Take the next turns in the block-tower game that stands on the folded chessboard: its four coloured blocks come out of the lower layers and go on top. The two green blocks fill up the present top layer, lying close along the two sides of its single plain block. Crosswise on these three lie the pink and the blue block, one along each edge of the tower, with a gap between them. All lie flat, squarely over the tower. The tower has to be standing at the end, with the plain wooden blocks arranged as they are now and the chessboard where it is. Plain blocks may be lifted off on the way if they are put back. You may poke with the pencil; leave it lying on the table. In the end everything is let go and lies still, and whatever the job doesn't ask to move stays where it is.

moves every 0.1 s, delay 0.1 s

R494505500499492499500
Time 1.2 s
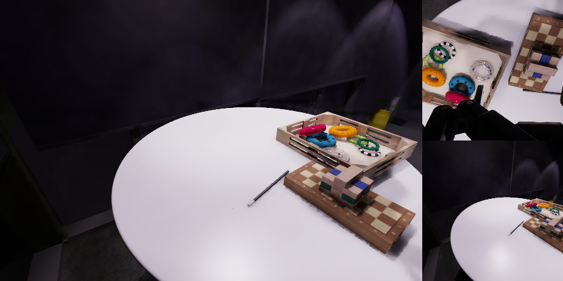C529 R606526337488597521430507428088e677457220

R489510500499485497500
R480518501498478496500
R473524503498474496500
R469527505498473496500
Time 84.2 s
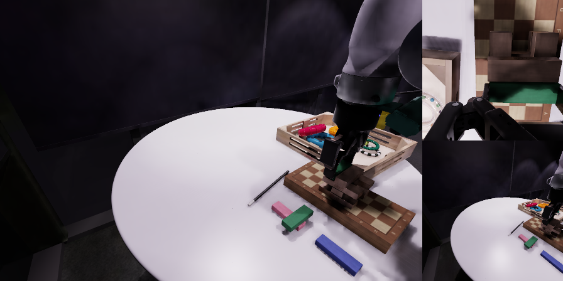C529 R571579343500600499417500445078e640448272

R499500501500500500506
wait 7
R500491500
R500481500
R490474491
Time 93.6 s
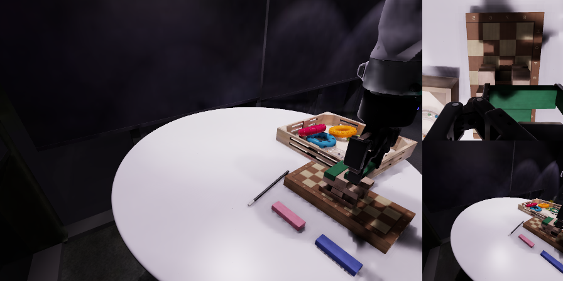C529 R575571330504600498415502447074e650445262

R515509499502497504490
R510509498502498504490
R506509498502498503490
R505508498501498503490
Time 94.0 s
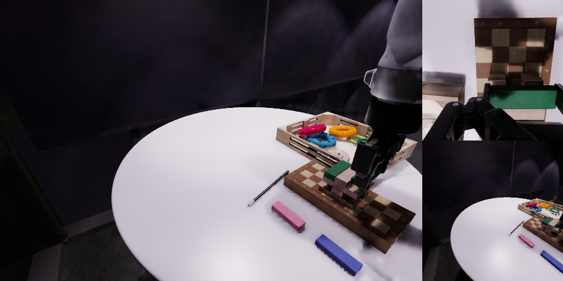C529 R579574330503600498415502447074e650445261

R504508499501498503490
R503510500501498503490
R503511500501498503490
R503509500501498502490
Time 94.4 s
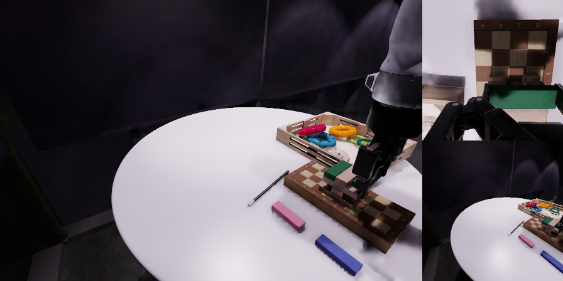C529 R579576329503600499415501447074e650445262

R503507500501498502490
R502504501501498502490
R502503501501498502490
R502502501501498502490
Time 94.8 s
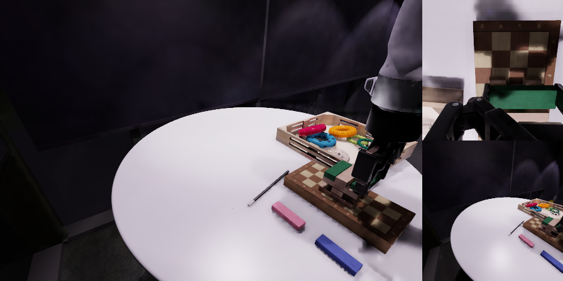C529 R579578329503600498415502447074e650445262

R502502501501498502490
R503502501501498502490
R503502500
R502500499
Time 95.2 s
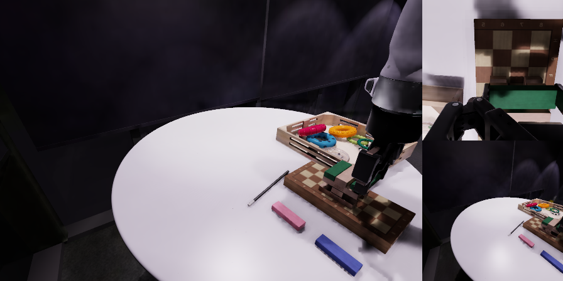C529 R580578330502600499416501446074e650445262

hold
R500498499
R500497499
R500497499
R500498499
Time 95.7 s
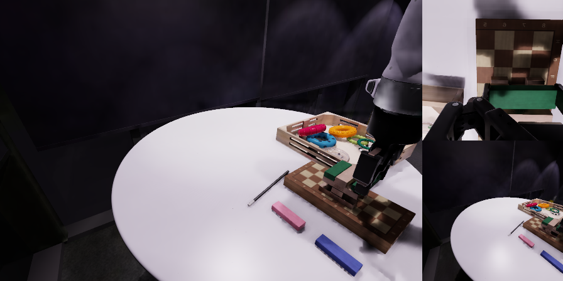C529 R580578330501600500417501445074e650445262

hold
hold
hold
hold
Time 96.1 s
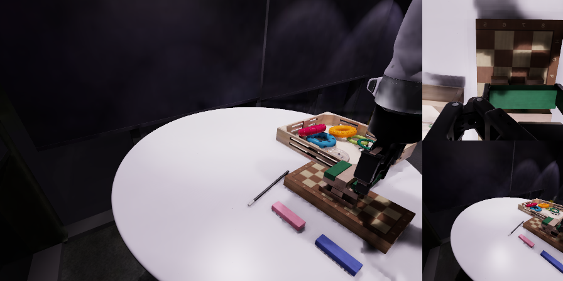C529 R580578330501600500416501445074e650445262

hold
R499501500
R498501501499502500490
R498501502
R497501503
R497502503
R496502504
R496502504
R496502505
R495503505
R495503506
R495503506
R495503506
R495503506
R495503506
R495503505
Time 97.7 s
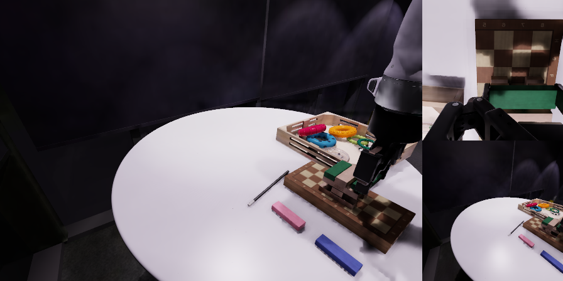C529 R580578330500600499416500446074e650445262

R496502504
R497501502
hold
hold
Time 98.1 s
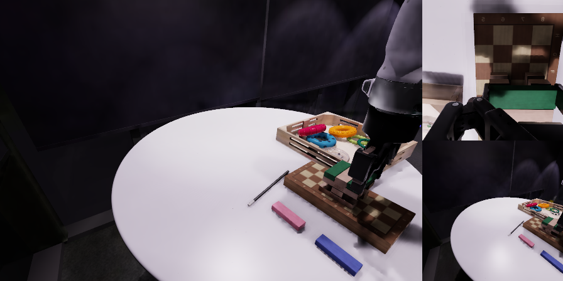C529 R579579331501600499416500446074e648445264

hold
R501499498
R501499498
R501499498
R501499498
R501499498
R501499498
R501499498
R501499498500500500514
R501499498500500500514
